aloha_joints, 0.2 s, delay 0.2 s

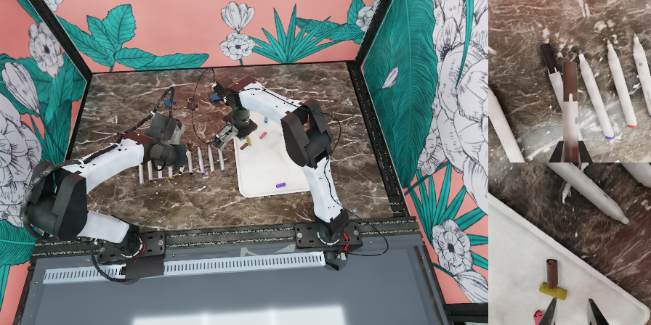R joints 37 124 103 -65 0 -96, 351 -48 60, 5 5 -100, 75 66 7, 25. L joints -31 81 45 -31 6 -20, 269 147 61, 30 -26 -92, -18 -96 21, 11. Camera -193 -45 888, 47 -1 -88, -6 -100 -2
[-0.540, 1.411, 0.790, -0.533, 0.097, -0.342, 0.12, 0.647, 2.164, 1.794, -1.134, -0.008, -1.669, 0.28]

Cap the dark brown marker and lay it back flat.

[-0.682, 1.448, 0.691, -0.379, -0.328, -0.630, 0.00, 0.643, 2.188, 1.802, -1.202, 0.010, -1.674, 0.29]
